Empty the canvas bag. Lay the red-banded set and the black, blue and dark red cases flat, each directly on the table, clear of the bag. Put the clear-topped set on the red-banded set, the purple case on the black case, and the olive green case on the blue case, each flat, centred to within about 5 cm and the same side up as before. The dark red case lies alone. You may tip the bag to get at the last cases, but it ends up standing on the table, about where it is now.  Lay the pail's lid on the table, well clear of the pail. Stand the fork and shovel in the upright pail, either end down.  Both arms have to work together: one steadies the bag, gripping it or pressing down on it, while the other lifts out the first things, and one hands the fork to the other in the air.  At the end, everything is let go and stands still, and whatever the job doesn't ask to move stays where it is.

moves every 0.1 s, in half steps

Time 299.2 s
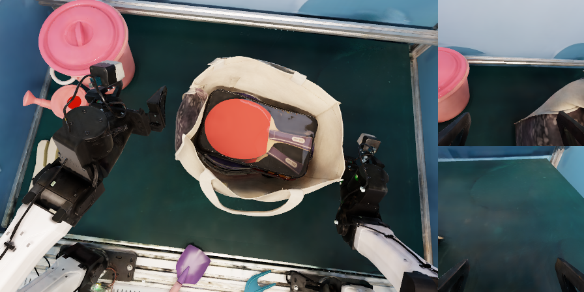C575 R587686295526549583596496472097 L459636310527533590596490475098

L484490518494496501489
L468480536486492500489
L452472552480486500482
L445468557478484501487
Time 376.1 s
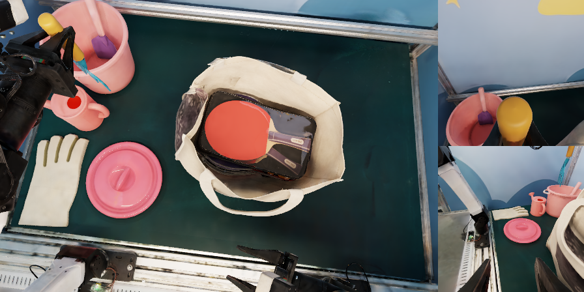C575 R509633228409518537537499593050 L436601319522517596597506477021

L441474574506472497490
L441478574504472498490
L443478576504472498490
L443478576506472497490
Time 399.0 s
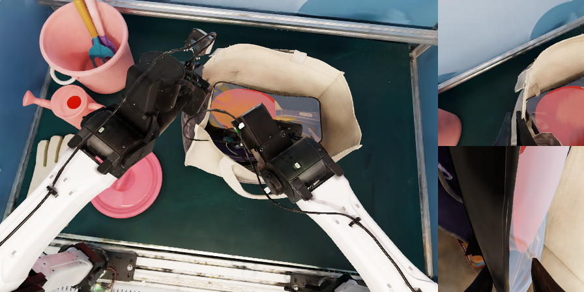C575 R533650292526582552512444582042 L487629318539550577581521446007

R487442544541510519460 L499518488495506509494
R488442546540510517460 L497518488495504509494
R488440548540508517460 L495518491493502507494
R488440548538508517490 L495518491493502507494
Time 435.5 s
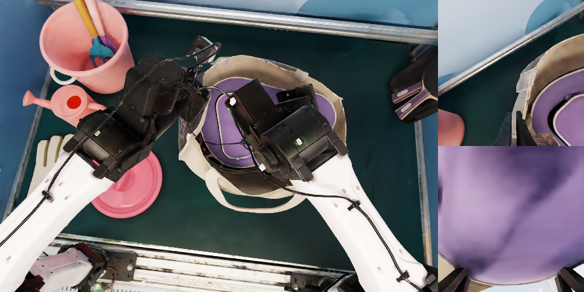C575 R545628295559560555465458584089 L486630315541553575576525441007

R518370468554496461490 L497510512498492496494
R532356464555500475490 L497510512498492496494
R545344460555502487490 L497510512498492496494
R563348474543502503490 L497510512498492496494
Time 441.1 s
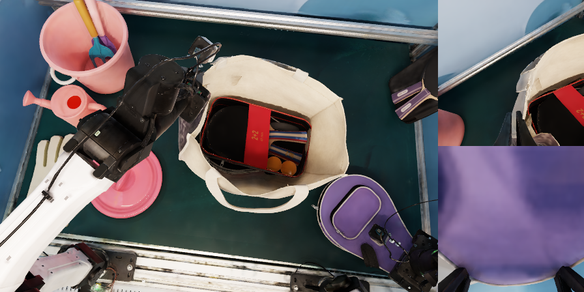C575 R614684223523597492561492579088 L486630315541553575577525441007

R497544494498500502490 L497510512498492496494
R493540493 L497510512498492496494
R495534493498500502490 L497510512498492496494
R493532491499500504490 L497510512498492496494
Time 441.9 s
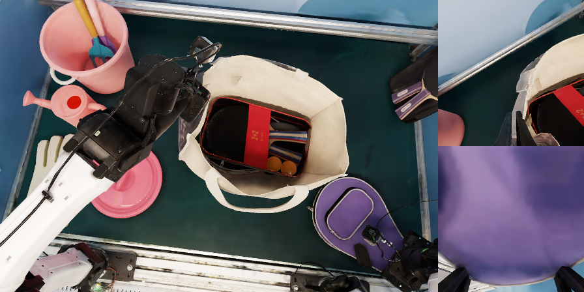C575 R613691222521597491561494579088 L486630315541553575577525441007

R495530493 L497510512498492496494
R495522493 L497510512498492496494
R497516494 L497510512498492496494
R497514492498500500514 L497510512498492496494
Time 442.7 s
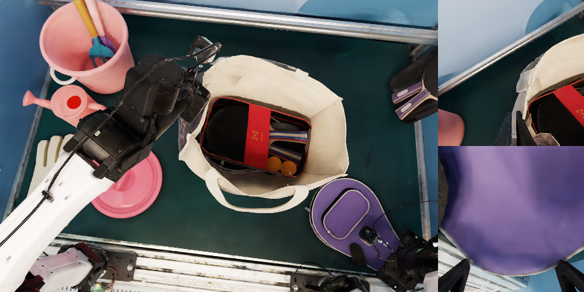C575 R612694222521597491562494579097 L486630315541553575577525441007

R498504496 L497510512498492496494
R498502498 L497510512498492496494
L497510512498492496494
L497510512498492496494
L497510512498492496494
L497510512498492496494
L497510512498492496494
L497510512498492496494
L497510512498492496494
L497510512498492496494
L497510512498492496494
L497510512498492496494
L497510512498492496494
L497510512498492496494
R502478500 L497510512498492496494
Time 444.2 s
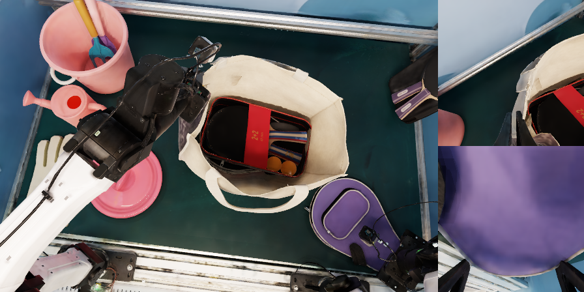C575 R612694222521597490562495579097 L486630315541553575577525441007

R504456501500500498500 L497510512498492496494
R509422511503500496500 L497510512498492496494
R514396518509502491500 L497510512498492496494
R515388540519504490500 L497510512498492496494
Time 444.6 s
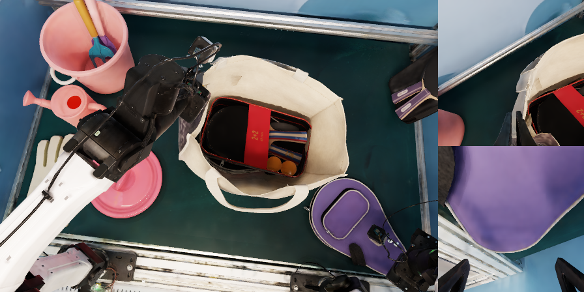C575 R614684223524597492561491578097 L486630315541553575577525441007

R509394555525508491500 L497510512498492496494
R505396576533508492500 L497510512498492496494
R507390588539510491500 L497510512498492496494
R508380596545512488500 L497510512498492496494
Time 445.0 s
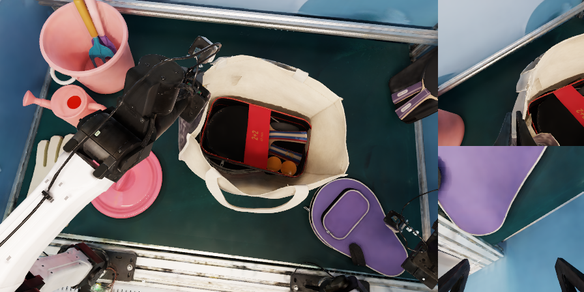C575 R616668234529596506561477576097 L486630315541553575577525441007

R506376600549512490500 L497510512498492496494
R498376599549512492500 L497510512498492496494
R492378598550512496500 L497510512498492496494
R482376599550510500500 L497510512498492496494
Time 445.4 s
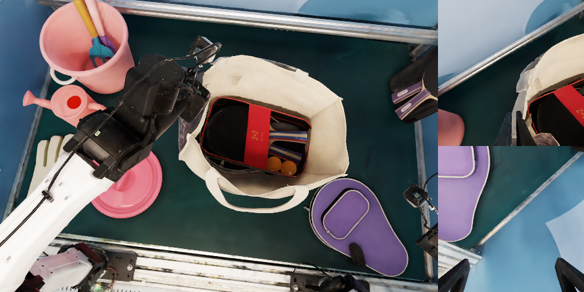C575 R616650248535590526560457567097 L486630315541553575577525441007

R476376598551510504500 L497510512498492496494
R465376595549510508500 L497510512498492496494
R457378592548508510500 L497510512498492496494
R450390583542508513500 L497510512498492496494
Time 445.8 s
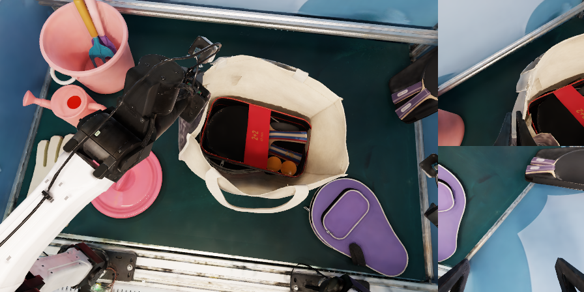C575 R612634261534584542561446558097 L486630315541553575577525441007

R447400575536508514500 L497510512498492496494
R445418563530508516500 L497510512498492496494
R446428555526510517500 L497510512498492496494
R443438545524508517500 L497510512498492496494
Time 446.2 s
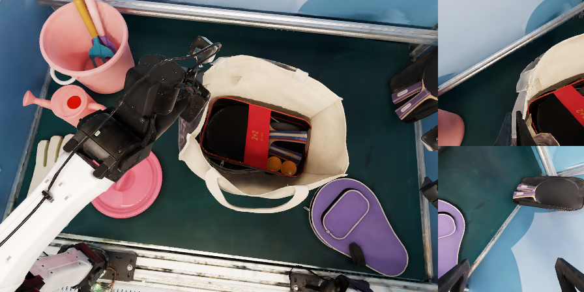C575 R602621272528580553565443551097 L486630315541553575577525441007

R441438542522508515500 L497510512498492496494
R436442538522506515500 L497510512498492496494
R432442539524504517500 L497510512498492496494
R430448535525502519500 L497510512498492496494
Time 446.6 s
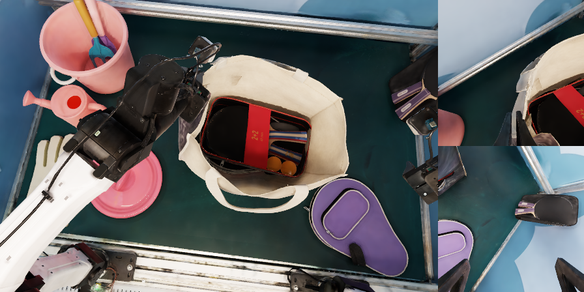C575 R592616277521578558567445550097 L486630315541553575577525441007

R427448533525500519500 L497510512498492496494
R423450532523498521500 L497510512498492496494
R421452530521496522500 L497510512498492496494
R419460528519496522500 L497510512498492496494
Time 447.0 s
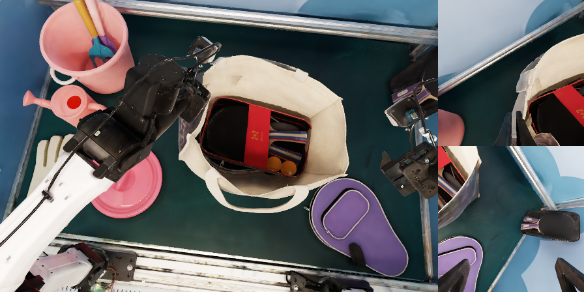C575 R577611280510576564569449550097 L486630315541553575577525441007

R415466527517494524500 L497510512498492496494
R415478527513492525500 L497510512498492496494
R415484531509492523500 L497510512498492496494
R415490531507492521500 L497510512498492496494
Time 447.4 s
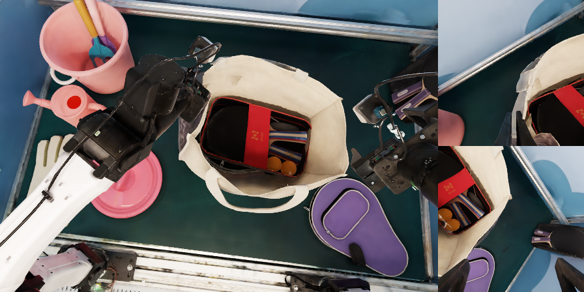C575 R564612282499578563570455556097 L486630315541553575577525441007

R411492531505492522500 L497510512498492496494
R413494527503492522500 L497510512498492496494
R414494525502492520500 L497510512498492496494
R416500524500492518500 L497510512498492496494
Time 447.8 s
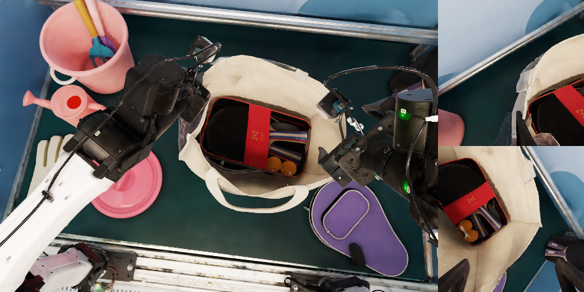C575 R553616284491581559568462563097 L486630315541553575577525441007

R419508526496492515500 L497510512498492496494
R425522529493494511500 L497510512498492496494
R433532530491494507500 L497510512498492496494
R443544529488494503500 L497510512498492496494
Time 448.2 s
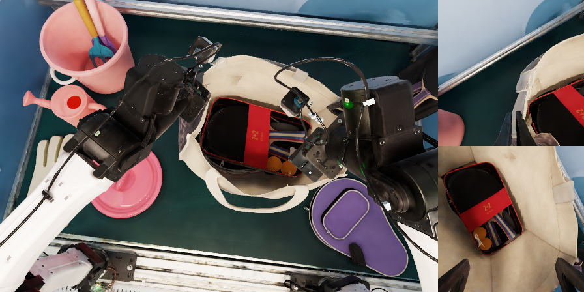C575 R541623287486586549564470571097 L486630315541553575577525441007

R451552528486496500500 L497510512498492496494
R459560527483496496500 L497510512498492496494
R462568523483496492500 L497510512498492496494
R468570518483496490500 L497510512498492496494
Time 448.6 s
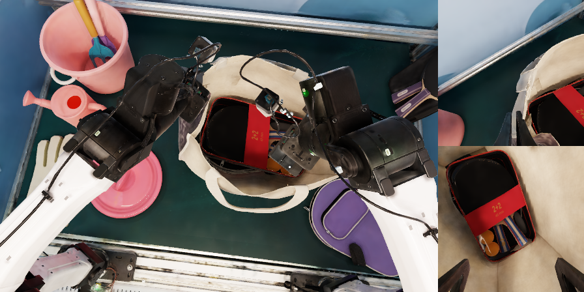C575 R535633290488592538560476577097 L486630315541553575577525441007

R475568511484496488500 L497510512498492496494
R483550510489498491500 L497510512498492496494
R487542506491498493500 L497510512498492496494
R489536505493498493500 L497510512498492496494
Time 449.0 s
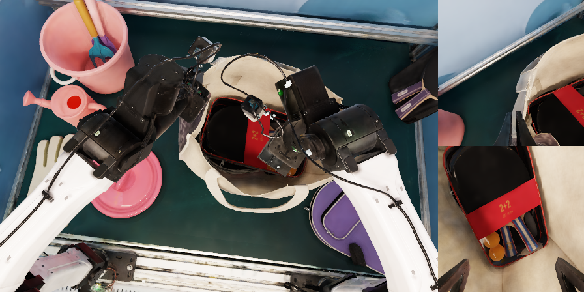C575 R532643291492596528556481581097 L486630315541553575577525441007

R488536501493498493500 L497510512498492496494
R488534503493498495500 L497510512498492496494
R491524505 L497510512498492496494
R493518505498500498500 L497510512498492496494
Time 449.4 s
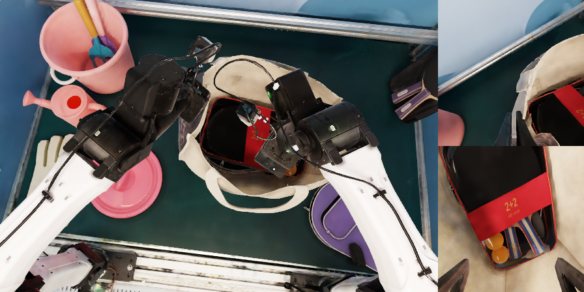C575 R531649290495597522554484582097 L486630315541553575577525441007

R491516505 L497510512498492496494
R491518505500500498500 L497510512498492496494
R490520503498500496500 L497510512498492496494
R489518507 L497510512498492496494
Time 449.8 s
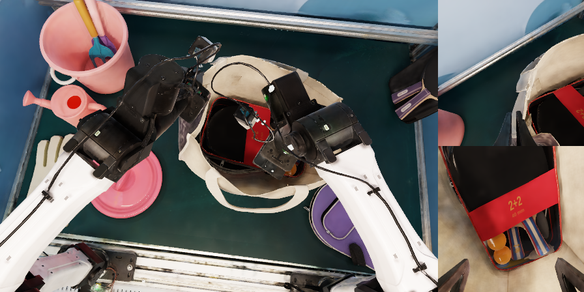C575 R531651289497598519553485583097 L486630315541553575577525441007

R491518507500500498500 L497510512498492496494
R493512507 L497510512498492496494
R493506511 L497510512498492496494
R493504511 L497510512498492496494
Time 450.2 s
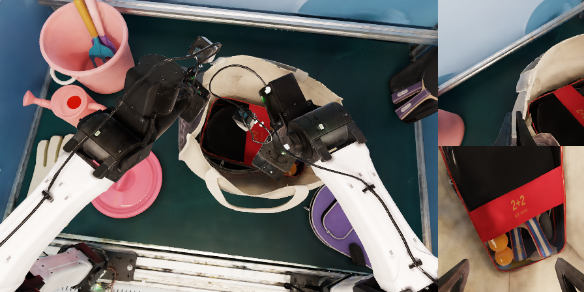C575 R530653288497598518553486584097 L486630315541553575577525441007

R493502511 L497510512498492496494
R493502511 L497510512498492496494
R493502511 L497510512498492496494
R493502511 L497510512498492496494
R493502509 L497510512498492496494
R495502507 L497510512498492496494
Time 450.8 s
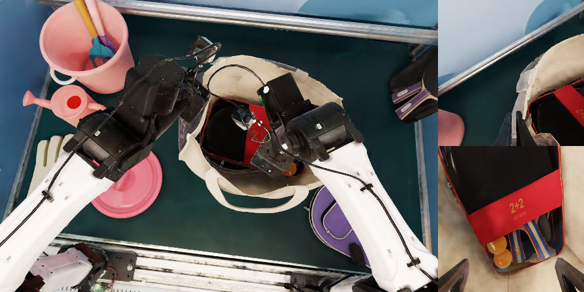C575 R530653289497598519553485584097 L486630315541553575577525441007

R498500502 L497510512498492496494
L497510512498492496494
L497510512498492496494
L497510512498492496494
L497510512498492496494
R497518494496498497500 L497510512498492496494
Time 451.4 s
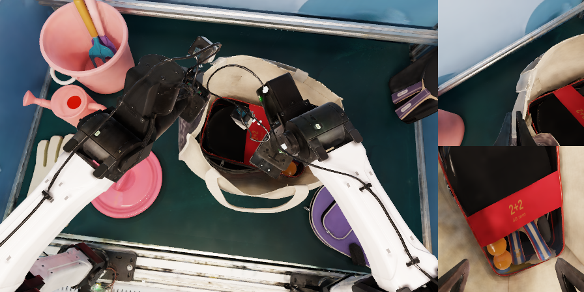C575 R529654290497598520553485583097 L486630315541553575577525441007

R495538489493498495500 L497510512498492496494
R492556485491498493500 L497510512498492496494
R490562485489498493500 L497510512498492496494
R493552493494500497500 L497510512498492496494
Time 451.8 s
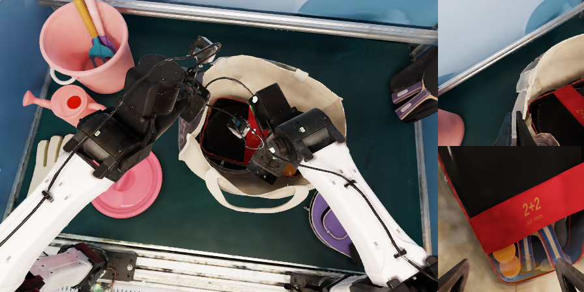C575 R528662287501599513552488585097 L486630315541553575577525441007

R496542499498500498500 L497510512498492496494
R498532502502502498500 L497510512498492496494
R499526504506504497500 L497510512498492496494
R501524506508506497500 L497510512498492496494
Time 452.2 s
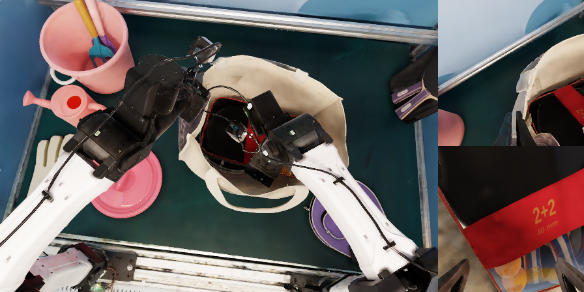C575 R528669286503599512552488584097 L486630315541553575577525441007

R505524507508508497500 L497510512498492496494
R513514508511512495500 L497510512498492496494
R520504512515518490500 L497510512498492496494
R529504510516522486500 L497510512498492496494
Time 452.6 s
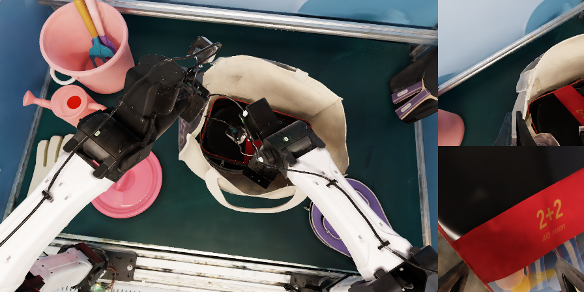C575 R529672286506599516555484582097 L486630315541553575577525441007

R535504510516526484500 L497510512498492496494
R545504509517528478500 L497510512498492496494
R553504506517530474500 L497510512498492496494
R555504501518530470500 L497510512498492496494
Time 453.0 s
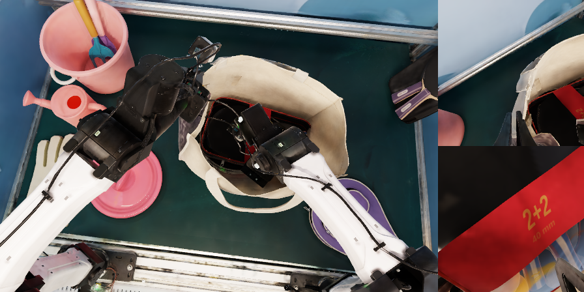C575 R530674287515596523561472574097 L486630315541553575577525441007

R557504501520532467500 L497510512498492496494
R559506505520532465500 L497510512498492496494
R559510505522528463500 L497510512498492496494
R549512506520522463500 L497510512498492496494
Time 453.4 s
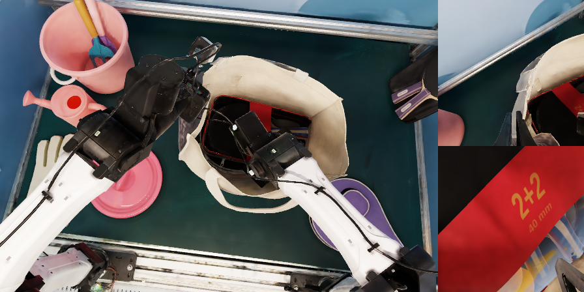C575 R534675288528591529566459563097 L486630315541553574577525441007

R541514509520518463500 L497510512498492496494
R536512514514512470500 L497510512498492496494
R534512518509506477500 L497510512498492496494
R531512520506502483500 L497510512498492496494
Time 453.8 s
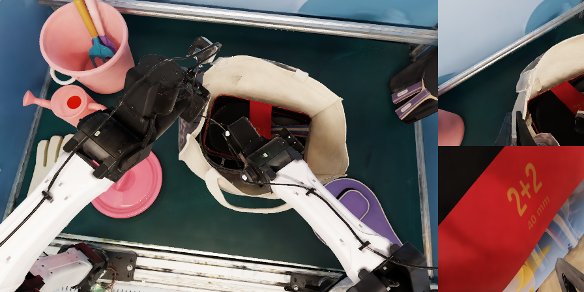C575 R535676288536587533564451558097 L486630315541553574577525441007

R529510525506500485500 L497510512498492496494
R529508525506500485500 L497510512498492496494
R529508523506500485500 L497510512498492496494
R529508523506502485500 L497510512498492496494
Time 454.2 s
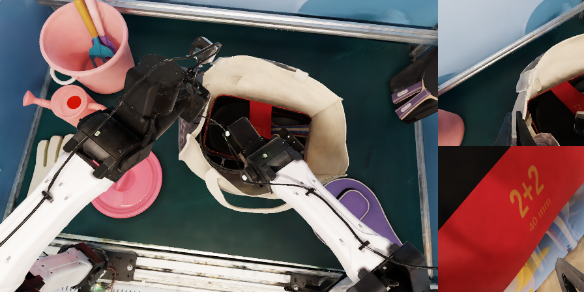C575 R535676289536587534563450560097 L486630315541553574577525441007

R529508523506504485500 L497510512498492496494
R529508523506504485500 L497510512498492496494
R529508523506504485500 L497510512498492496494
R529508523506504487500 L497510512498492496494
R529508523506504487500 L497510512498492496494
R529508523506504487500 L497510512498492496494
R529508523506504487500 L497510512498492496494
R529508521506504487500 L497510512498492496494
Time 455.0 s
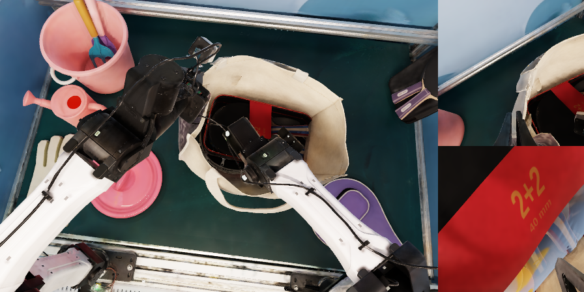C575 R535676289536587534562450560097 L486630315541553574577525441007

R529508521506506487500 L497510512498492496494
R529508521506506487500 L497510512498492496494
R525488523510504487500 L497510512498492496494
R521472524512504486500 L497510512498492496494
R517458524514502486500 L497510512498492496494
R515444524515502488500 L497510512498492496494
R513436523515500488500 L497510512498492496494
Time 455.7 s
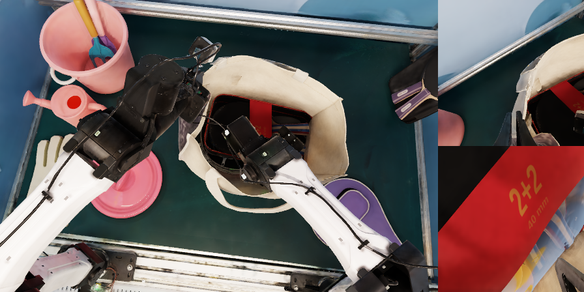C575 R535675289538586535561448560097 L486630315541553574577525441007

R508432519515498490500 L497510512498492496494
R508424519515496490500 L497510512498492496494
R511418523517494490500 L497510512498492496494
R509412525519492492500 L497510512498492496494
